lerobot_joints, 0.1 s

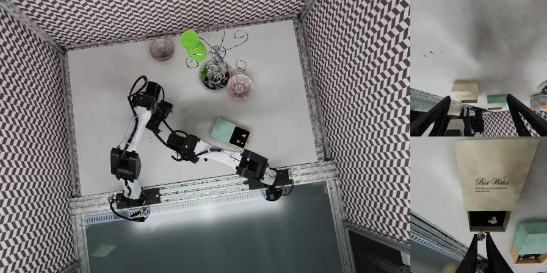R joints 61 114 89 -68 0 9, 170 11 64, -4 -5 -100, 80 -61 0, 14. L joints -21 116 96 -74 17 -74, 325 128 87, -19 -25 -95, 81 -59 -1, 94. Camera 82 -18 1495, 10 -1 -99, -14 -99 0
{"right_j1.pos": 61.4, "right_j2.pos": 113.8, "right_j3.pos": 88.8, "right_j4.pos": -68.3, "right_j5.pos": 0.0, "right_j6.pos": 8.6, "right_grip.pos": 15, "left_j1.pos": -21.3, "left_j2.pos": 115.6, "left_j3.pos": 95.6, "left_j4.pos": -74.3, "left_j5.pos": 17.0, "left_j6.pos": -74.3, "left_grip.pos": 99}

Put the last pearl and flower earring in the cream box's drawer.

{"right_j1.pos": 61.7, "right_j2.pos": 113.8, "right_j3.pos": 90.9, "right_j4.pos": -67.3, "right_j5.pos": 0.5, "right_j6.pos": 9.4, "right_grip.pos": 10, "left_j1.pos": -21.3, "left_j2.pos": 115.6, "left_j3.pos": 95.6, "left_j4.pos": -74.3, "left_j5.pos": 17.0, "left_j6.pos": -74.3, "left_grip.pos": 100}
